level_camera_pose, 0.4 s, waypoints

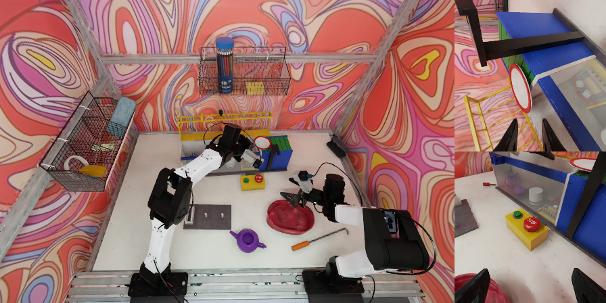R 251 777 450, -77 33 55, 58 1 81, 82. L 106 710 613, 64 54 55, -45 84 -30, 27. Camera 891, 0 77 64, 100 0 0
R563694363423533555558501581082 L527677403564554555455584470027

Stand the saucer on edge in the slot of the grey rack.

R563694363423533554558501581082 L530681407564554555455584469026
